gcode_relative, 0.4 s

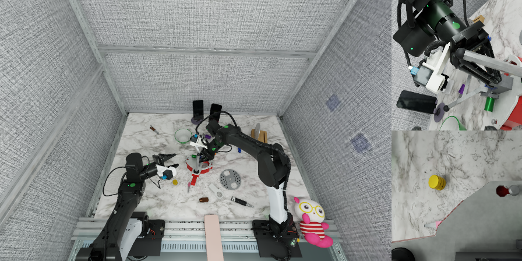R 305 45 111, -28 64 -72, 84 -20 -51, 16. L 249 162 211, 51 -84 -18, -59 -19 -79, 48. Camera -100 82 882, 62 -2 -79, 0 -100 2

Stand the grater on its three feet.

T1 G91 G1 X7.1 Y2.4 Z12.6 A0.5 B13.8 C-8.4 S0.0
T2 G91 G1 X0.8 Y0.8 Z-1.1 A-0.1 B0.2 C0.1 S47.6
